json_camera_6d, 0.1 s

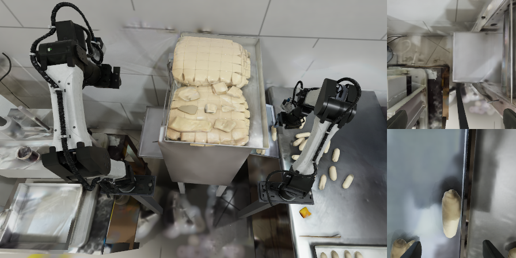R 452 -14 1100, -21 41 88, 98 12 18, 59. L -298 -159 714, 0 1 100, 100 4 0, 94. Camera 1047, 0 -46 -89
{"right": {"position": [0.452, -0.014, 1.100], "rotation": [0.036, -0.902, 0.431, 0.976, 0.125, 0.179], "gripper": 0.059}, "left": {"position": [-0.298, -0.159, 0.714], "rotation": [0.040, -0.999, 0.012, 0.999, 0.040, -0.001], "gripper": 0.094}}

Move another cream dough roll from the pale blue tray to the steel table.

{"right": {"position": [0.435, -0.009, 1.103], "rotation": [0.046, -0.892, 0.451, 0.964, 0.158, 0.215], "gripper": 0.060}, "left": {"position": [-0.298, -0.159, 0.714], "rotation": [0.040, -0.999, 0.011, 0.999, 0.040, -0.001], "gripper": 0.094}}
